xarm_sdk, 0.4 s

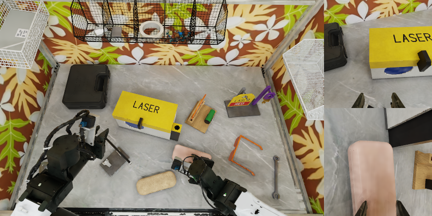R 232 -134 59, 66 21 -72, 74 -32 59, 36. L 297 199 208, 83 -27 -49, -31 -95 0, 32. Camera 66 -2 834, 46 -1 -89, 1 -100 1
right.set_servo_cartesian([231.7, -134.4, 58.8, 140.5, -21.4, 83.4])
right.set_gripper_position(328)
left.set_servo_cartesian([297.1, 198.6, 207.9, -179.8, -60.9, -18.5])
left.set_gripper_position(293)

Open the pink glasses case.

right.set_servo_cartesian([222.8, -146.2, 42.7, 146.3, -16.9, 83.9])
right.set_gripper_position(562)
left.set_servo_cartesian([297.2, 198.7, 207.7, -179.7, -60.9, -18.5])
